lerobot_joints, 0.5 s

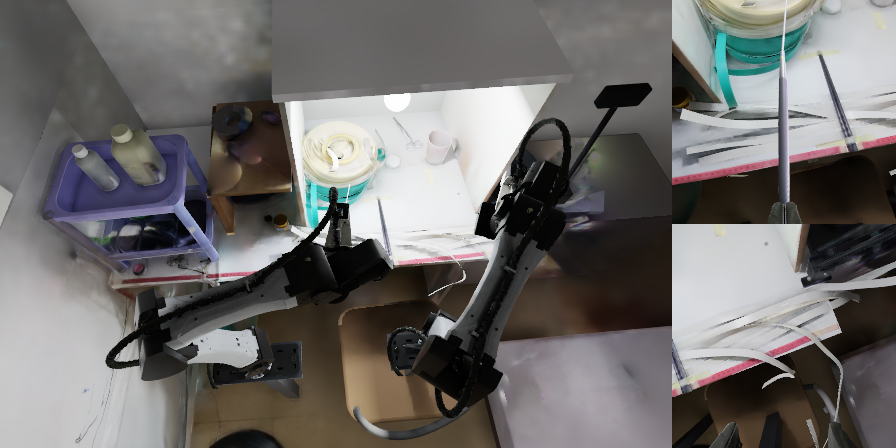R joints -37 60 74 -76 -8 -14, 193 -325 252, 46 -17 -87, -35 -94 0, 48. L joints -73 69 66 -62 -40 -54, 179 -6 230, 71 -13 -70, -17 -99 1, 3. Camera -159 17 938, 49 -2 -87, -7 -100 -2
{"right_j1.pos": -36.6, "right_j2.pos": 59.9, "right_j3.pos": 74.0, "right_j4.pos": -76.2, "right_j5.pos": -7.8, "right_j6.pos": -14.2, "right_grip.pos": 51, "left_j1.pos": -73.4, "left_j2.pos": 68.6, "left_j3.pos": 66.5, "left_j4.pos": -62.4, "left_j5.pos": -39.7, "left_j6.pos": -54.2, "left_grip.pos": 3}

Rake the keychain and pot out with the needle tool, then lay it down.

{"right_j1.pos": -36.6, "right_j2.pos": 59.9, "right_j3.pos": 74.0, "right_j4.pos": -76.2, "right_j5.pos": -7.8, "right_j6.pos": -14.2, "right_grip.pos": 52, "left_j1.pos": -62.7, "left_j2.pos": 99.9, "left_j3.pos": 79.3, "left_j4.pos": -32.6, "left_j5.pos": -32.9, "left_j6.pos": -39.3, "left_grip.pos": 0}
